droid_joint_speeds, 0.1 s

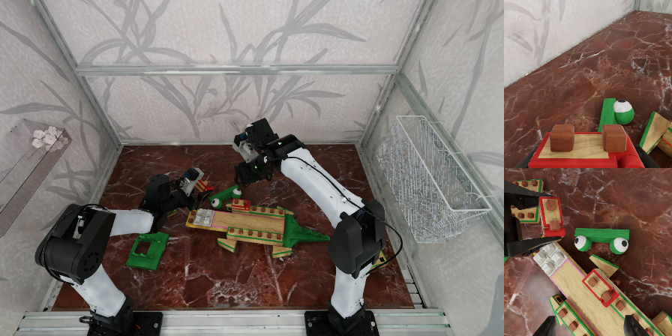R joints 32 106 104 -58 -13 3, 366 -30 238, 29 46 -84, 58 -78 -22, 50. L joints -15 99 40 37 26 18, 412 115 130, 69 -65 -33, -71 -69 -13, 63. Camera -130 -57 876, 64 0 -77, 0 -100 -1

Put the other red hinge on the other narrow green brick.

[0.00, 0.00, 0.01, -0.01, 0.00, 0.00, 0.47, -0.42, 0.34, 0.09, 0.72, 0.08, 0.27, 0.77]
